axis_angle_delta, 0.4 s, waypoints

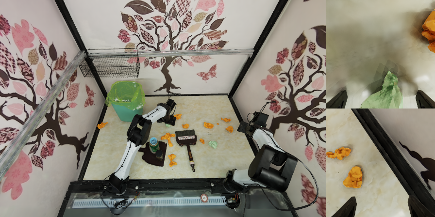R 306 -490 124, 51 -34 -79, -53 -85 2, 70. L 443 29 17, 21 -8 -97, -30 -95 1, 90. Camera -125 56 888, 63 0 -77, -2 -100 -1

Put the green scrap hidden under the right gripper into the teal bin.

right position: 0.5 0.3 0.7; rotation: -0.04 -0.87 0.48 2.8; gripper: 7.0
left position: 0.1 0.4 -0.5; rotation: 0.65 -0.48 0.59 1.5; gripper: 9.0
